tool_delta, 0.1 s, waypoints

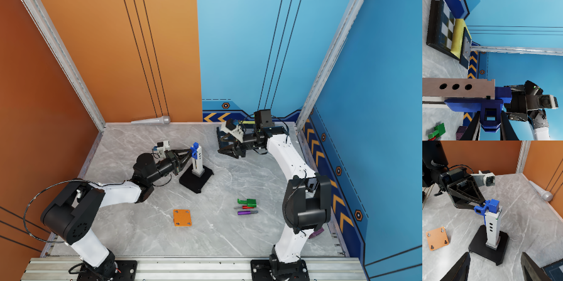R 41 642 516, -89 43 16, 18 0 98, 56. L -92 684 507, 79 2 61, 1 -100 1, 22. Camera 896, 0 77 64, 100 0 0

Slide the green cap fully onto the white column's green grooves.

R492493496500500500501 L500499500501500500513
